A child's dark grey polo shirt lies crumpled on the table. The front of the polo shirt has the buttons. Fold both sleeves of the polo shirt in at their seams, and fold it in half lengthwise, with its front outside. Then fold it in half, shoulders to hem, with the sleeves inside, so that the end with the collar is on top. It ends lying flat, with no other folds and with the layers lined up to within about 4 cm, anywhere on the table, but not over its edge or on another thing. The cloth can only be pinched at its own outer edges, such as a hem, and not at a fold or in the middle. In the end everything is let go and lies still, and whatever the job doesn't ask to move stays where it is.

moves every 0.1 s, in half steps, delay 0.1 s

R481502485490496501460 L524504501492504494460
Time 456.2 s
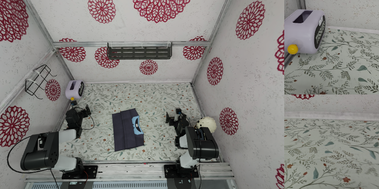C550 R554696372492518598600498508094 L385689381473524593596501527093

R462502470482492503460 L550508503487506489460
R421508436460488506467 L602514508471512476460
R391526406439486509488 L635510513462514468477
R378558385415492507494 L654516512450510461487
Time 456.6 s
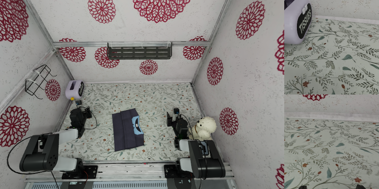C550 R548691369487520597599499513049 L393692381480532592598499522045

R386586378398502500500 L656534502440504461500
R395602368388514492500 L653556492428498462500
R404602359389522482500 L649572486420494466500
R421592360399534473500 L647574480415488471500
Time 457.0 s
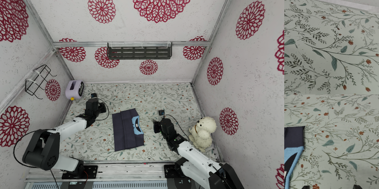C550 R517693351470554579595512528043 L426691386502557582598482511032

R435580366410544467500 L645566478415486475500
R452564383426546466500 L652560474415484477500
R461542402442546469500 L650558470413482481500
R493524436463538476500 L648556464411480487500
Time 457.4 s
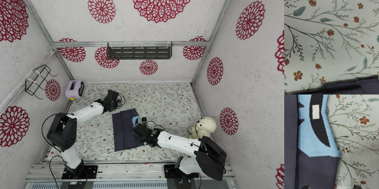C550 R498705331486587546598508516043 L455697390510581557595474520032

R514514459479530481500 L644556460410480493500
R529504476489520487500 L607550452420482500500
R523500485495512490500 L569544442430484506500
R513498491496506494500 L516534435445488511500
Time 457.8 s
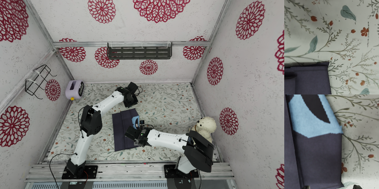C550 R497708326497593537600502503043 L483703392516594529591474532032

R508496494498504494500 L485524441461490512500
R506496494498504494500 L467520446471492512500
R506496494498502494500 L474512465481494509500
R506498496 L481508477488496507500
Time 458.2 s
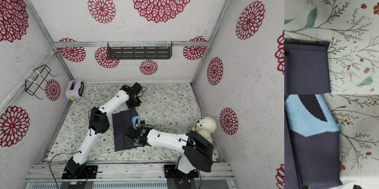C550 R497708325498593537600501501043 L485706387513598515591482538032

R508498498 L485504481490496505500
R506500500 L489502487492496504500
L492500494
hold
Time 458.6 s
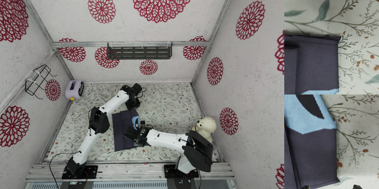C550 R498708325500593536600499501043 L484707385511599511591486539032

L500500504
L500500506
L502500506
L500504502
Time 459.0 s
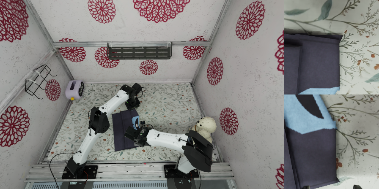C550 R498708325501593536600499501043 L483706384511599511590486540032

L500506502
L500510500
L500510498
L500508500
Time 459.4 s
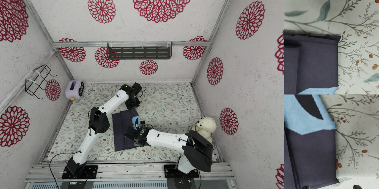C550 R498708325501593536600499501043 L484705385511599511590485540032

L500504500
L500504498
hold
hold
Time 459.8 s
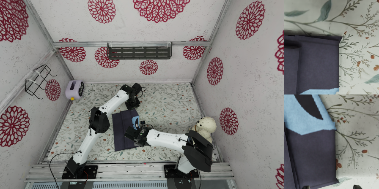C550 R498708325501593536600499501043 L484706385511599511590486540032

hold
R494516506
R487534509 L500504498
R487544515 L500508498
R493546516 L500510498
R499540514 L506526502
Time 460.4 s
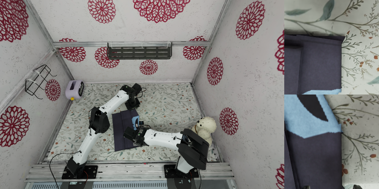C550 R496712326501593536600498501043 L483708384510599509590487541032

R505536510 L512536507
R505530510 L515538511506500496500
R508526506 L517522513508500494500
R508524504 L519516515508502494500
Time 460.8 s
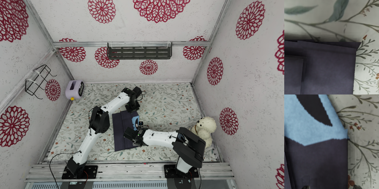C550 R495716328500593537600499501043 L482716383508599507591490541032

R510524503 L519514513508502494500
R510524501 L519516511508502494500
R512524501 L516524505504502496500
R512522501 L514524505
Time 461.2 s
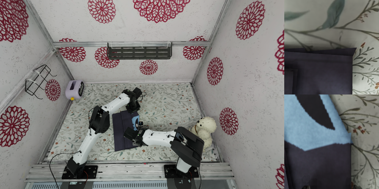C550 R495718329500593537600500501043 L483718385510599509590488541032

R512524501 L514528507
R512526501 L512532507
R512526501 L512530507
R514524499 L510528505
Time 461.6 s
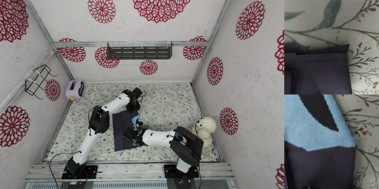C550 R494718329499593537600500501043 L484718385511599509590486541032

R514522499496502498478 L510528505504500500488
R516522497496502496478 L510526505502500500488
R514524493494500496486 L510526507502500500494
R519524489492500496500 L512524509
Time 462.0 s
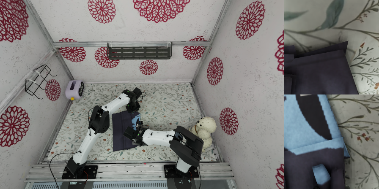C550 R494718331498592539600502501023 L484718385510599509590487541020

R519522487492500494500 L512524507
R519522487492500494500 L512524507
R519518487492500494478 L512522507502502500479
R519518487492500494478 L512520507502502500479
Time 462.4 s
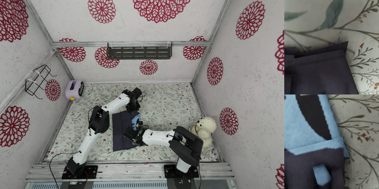C550 R494718331498592539600502501018 L484718385510599509590487541017

R521520485492500494488 L514522507504502498487
R521520485492500494488 L510520505502502500488
R521520485492500494488 L508522502500502502488
R521518485492500494490 L506522498500502502488
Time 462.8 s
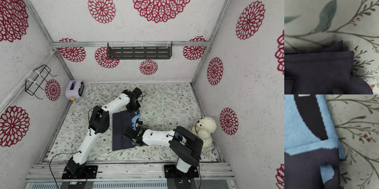C550 R493718331497592540600502501013 L484718386512599511590485541012

R521518485492500494490 L502520498
R521518485492500494490 L498520496
R521516485492500494490 L496520494
R521514485492500494490 L494520492496500506490
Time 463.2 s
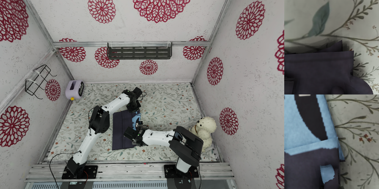C550 R493718331497592540600503501013 L485718387513598513590483541012

R500500500500500500490 L500500500500500500490
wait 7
R502478504498500498490 L496478502500500496490
R502454508494498496490 L492454506500500492490
R505404526500490494490 L481402517501494476490
R506360542508482496490 L472348531504488460490
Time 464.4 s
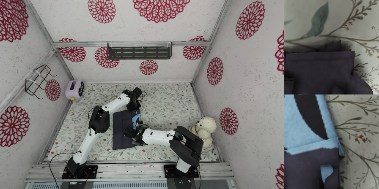C550 R494716332500592538600500501013 L485718387514598512590482541011

R519332559518460503490 L452304541507474446490
R534320568526442505490 L443264549511460437490
R546330579526424503490 L442250543515450437490
R540340584526412499490 L444264531513446443490
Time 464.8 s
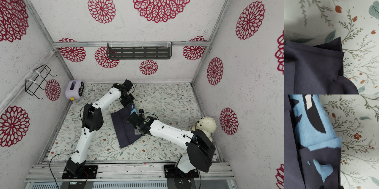C550 R498693342492589545599501515012 L476701394530594514577467554011

R529350596526404495490 L455294522515444449490
R521354599524398493490 L461312522518442455490
R510356603525398489490 L464312528526442459490
R504364604525400487490 L466304534536442464490
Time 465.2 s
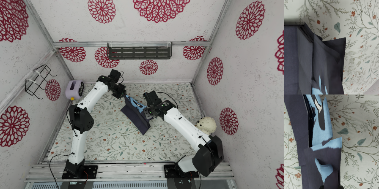C550 R507673358479585549590497544012 L468681399541587526554453570011

R499370600529408482490 L466300540544442466490
R499370594535414478490 L464294544552442469490
R497362588548428471490 L465280548564444469490
R498356582558440467490 L467266550572444468490
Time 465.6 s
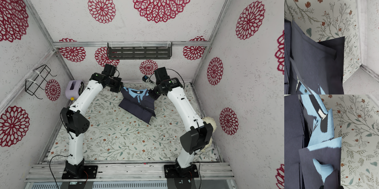C550 R512651383468580551563478575012 L464662405541577549524439576011

R493348560570462464490 L470248544580452466490
R494340546580478462490 L468238536584458466490
R491342514580496466490 L470238508580468470490
R480332497582504472490 L465238482576476472490
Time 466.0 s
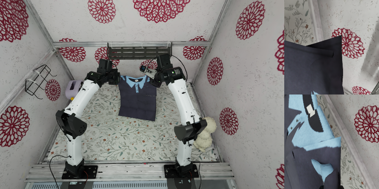C550 R512632394471568567542446573012 L460642414533558574503421561011

R479328475577508480490 L462250456568482474490
R488324463575510488490 L461260442561486477490
R502340470562512493490 L465282442557488479490
R507360478552512497490 L473306448553490481490
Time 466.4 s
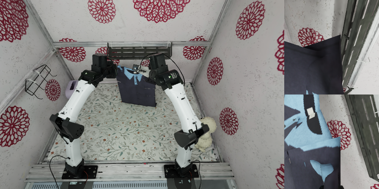C550 R507616391479550584531422554012 L457622413530539587493410543011

R509392490540508502490 L476346457543494484490
R506420494530504506490 L480370463535496486490
R502440496522502507490 L480384463531496488490
R500444494520500509490 L480388463529496488490
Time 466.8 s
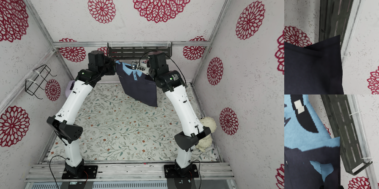C550 R508608390484540590530415543012 L456614412529531591490407535011

R498446492518500509490 L480390463529498488490
R496446492518498509490 L482390463529498488490
R496448492518498509490 L484396463527498489490
R498456492514498509490 L486414469521498491490
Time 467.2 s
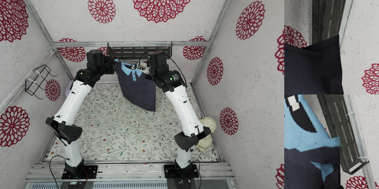C550 R508606390485537592530414540012 L455608411529526592488406531011

R500470492510498507490 L491450481512500495490
R503480490506498504490 L500492498
R500490492 L505524510
L507534514492500504490
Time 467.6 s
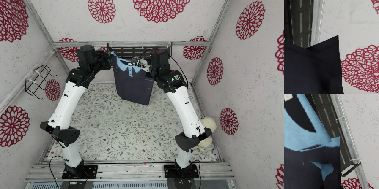C550 R508600389483531594533412535012 L453595406529514595483403520011

R496512504 L507534514492500504490
R496518506 L507534514492500504490
R496518506 L505528512494500504490
R496518506 L505522510494500502490
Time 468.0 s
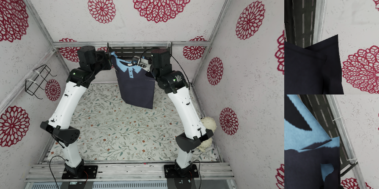C550 R509599389483530594534412534012 L453597407529516594483404521011

R496514506 L504516506
R498510504 L502508502
R498510504
R498510504 L498496496
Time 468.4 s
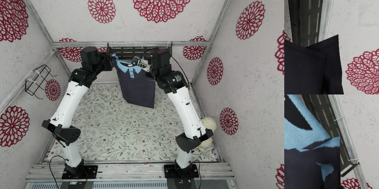C550 R508600389483530594533412535012 L454600408529518594484404523011

R498508504 L498496496
R498508504 L498496496
R500506504 L498494496
L498494496
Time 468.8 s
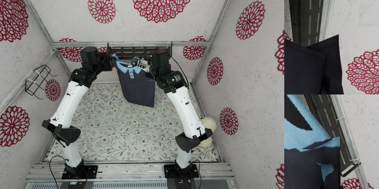C550 R508601389483532593533413536012 L454600408529519594484404524011

R502496498 L498494496
R502494498 L498494498
R502494498 L498494498
R502494498 L498494498
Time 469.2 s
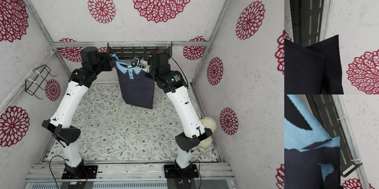C550 R508601390483532593532413536012 L454600408529519594484404524011

R502494498 L498494498
R502494498 L498494498
R502494498 L498494498
R502494498 L498494498
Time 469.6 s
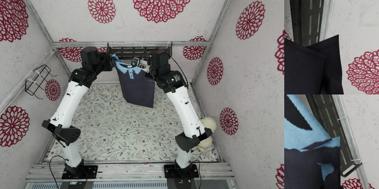C550 R508601390483532593532413536012 L454600408529519594484404524011

R502494498 L498494498
R502494498 L500494498
R502496498 L500494498
L500494498
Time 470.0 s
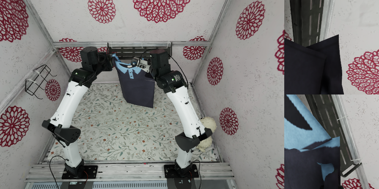C550 R508601390483532593533413536012 L454600408529519594484404524011

L500496498
L500496498
hold
hold
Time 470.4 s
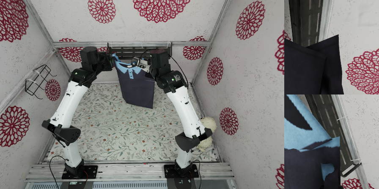C550 R508601390483532593533413536012 L454600408529518594484404524011

hold
hold
hold
R500496498
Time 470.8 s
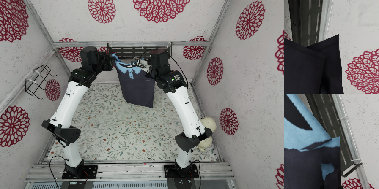C550 R508601390483532593532413536012 L454600408529518594484404524011

R500494498
R500494498
R500494498
R500494498
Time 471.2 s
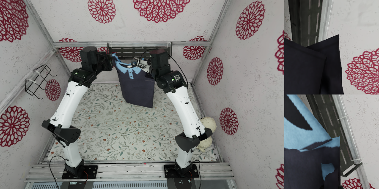C550 R508602390483533593532413536012 L454599408529518594484404523011

R500494498
R500496498
R500494498
R500496498
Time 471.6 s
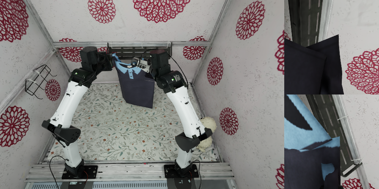C550 R508601390483532593532413536012 L454599408529518594484404523011

hold
hold
hold
hold
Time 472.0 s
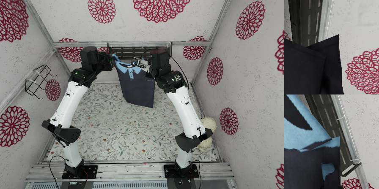C550 R508601389483532593533413536012 L454599408529518594484404523011

hold
hold
hold
hold
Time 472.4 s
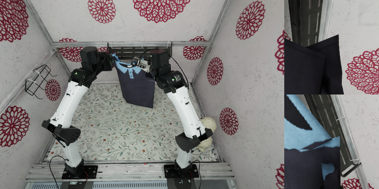C550 R508601389483532593533413536012 L454599408529518594484404524011

hold
hold
hold
hold
hold
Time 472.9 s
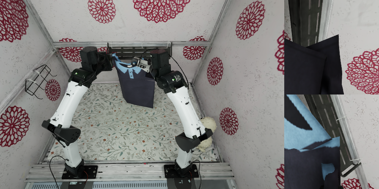C550 R508601389483532593533413536012 L454599408529518594484404523011

hold
hold
hold
hold
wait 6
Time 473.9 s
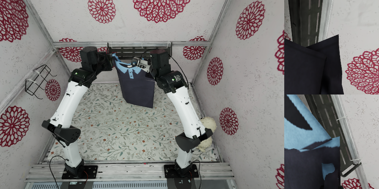C550 R508601389483532593533413536012 L454599408529518594484404523011

hold
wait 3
R503500510502502498490 L502500508504500500490
R507500518 L505500518508498498490
R515500549510504497490 L515500547518496495490
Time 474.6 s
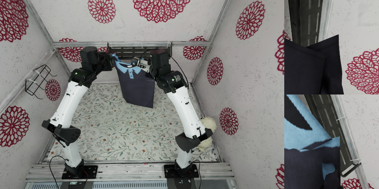C550 R508601389483532593533413536012 L454599408529518594484404523011

R524502575516504493490 L526502576528492492490
R530502604521506491490 L535502602537492490490
R532500616523506489490 L541512622539490490490
R517496593521502489490 L534518604530492494490
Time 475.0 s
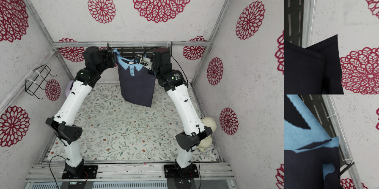C550 R512600396485526595533410530012 L456596413527506596479403511011

R507492564517500491490 L522504569524494495490
R488506499506496496490 L498504496506500500490
R478526455494494502490 L481508443490504505490
R465584400472492506490 L464568388461512516490
